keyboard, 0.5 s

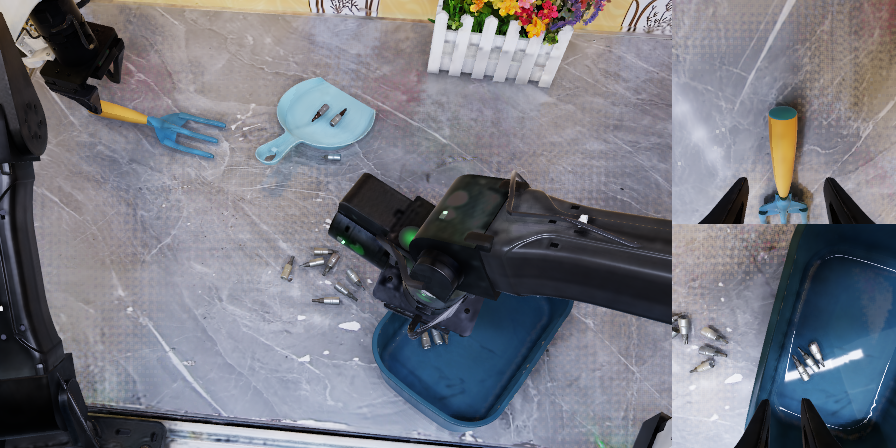R 94 627 289, 5 96 28, 91 7 -40, 22. L -349 667 645, 4 99 10, 32 -11 94, 55. Camera 726, -1 85 53, 100 1 0

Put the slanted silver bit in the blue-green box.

R> a61 f3 w29 q1 l1
